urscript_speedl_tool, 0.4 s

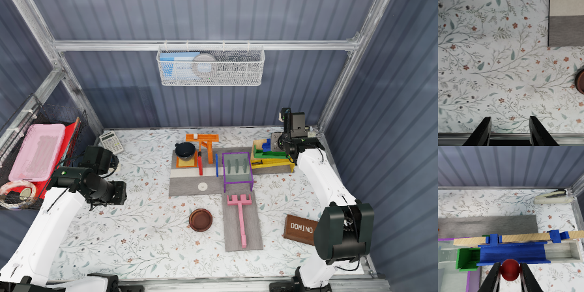R 225 687 586, 1 70 72, 100 -1 0, 20. L -336 706 361, -2 96 29, 100 2 2, 39. Camera 925, -1 78 63, 100 1 0

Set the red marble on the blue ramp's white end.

speedl(in_tool([0.025, 0.096, 0.022, -0.02, 0.08, 0.02]), a=5) # right
rq_move(207) # right
speedl(in_tool([0.000, 0.000, 0.000, 0.00, 0.00, 0.00]), a=5) # left
rq_move(141) # left
